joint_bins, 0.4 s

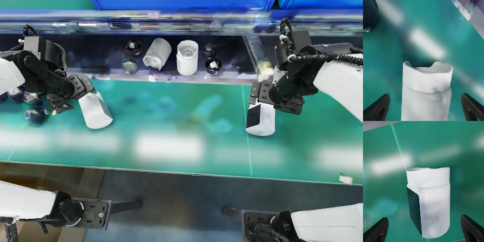R joints 7 97 77 -59 5 21, 350 -280 126, 20 -6 -98, -24 -97 1, 93. L joints 7 98 71 -48 1 -32, 363 354 99, 26 2 -96, 61 -78 15, 93. Camera 62 -37 601, 42 5 -91, 6 -100 -3

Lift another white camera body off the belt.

110 175 180 83 109 105 255 139 175 188 69 146 146 255
